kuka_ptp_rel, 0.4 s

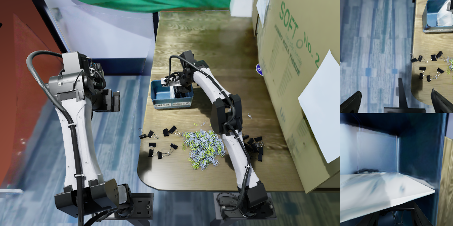R joints 21 152 145 -56 -12 -76, 560 20 74, 35 36 -86, 91 9 40, 41. L joints 13 76 99 -85 5 11, 267 280 321, 48 3 -88, 3 -100 -2, 92. Camera -149 42 866, 57 2 -82, 0 -100 -2

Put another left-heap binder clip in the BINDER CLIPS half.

R: PTP_REL {A1 -0.04, A2 0.45, A3 0.88, A4 -0.66, A5 0.06, A6 -0.07}
R: GRIP(36.1)
